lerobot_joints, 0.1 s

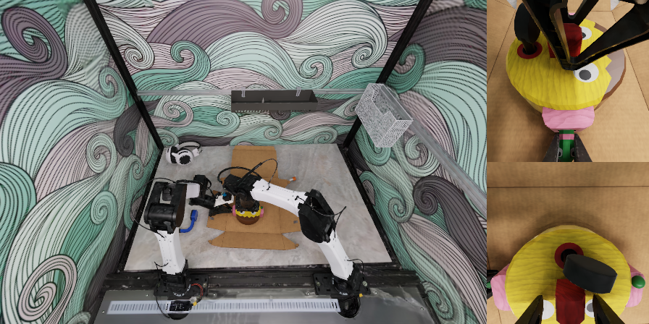R joints 53 128 108 -64 10 56, 296 47 63, 20 -2 -98, -6 -100 1, 44. L joints -6 113 58 -33 54 85, 305 132 26, -7 -81 -59, -100 6 2, 11. Camera -128 62 890, 65 0 -76, -1 -100 -1
{"right_j1.pos": 53.5, "right_j2.pos": 128.5, "right_j3.pos": 108.5, "right_j4.pos": -64.3, "right_j5.pos": 9.9, "right_j6.pos": 55.9, "right_grip.pos": 50, "left_j1.pos": -5.7, "left_j2.pos": 113.0, "left_j3.pos": 58.3, "left_j4.pos": -32.9, "left_j5.pos": 53.8, "left_j6.pos": 85.4, "left_grip.pos": 13}

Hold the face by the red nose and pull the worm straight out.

{"right_j1.pos": 53.3, "right_j2.pos": 128.4, "right_j3.pos": 108.4, "right_j4.pos": -64.2, "right_j5.pos": 9.9, "right_j6.pos": 55.8, "right_grip.pos": 0, "left_j1.pos": -5.7, "left_j2.pos": 113.0, "left_j3.pos": 58.3, "left_j4.pos": -32.8, "left_j5.pos": 53.8, "left_j6.pos": 85.4, "left_grip.pos": 0}
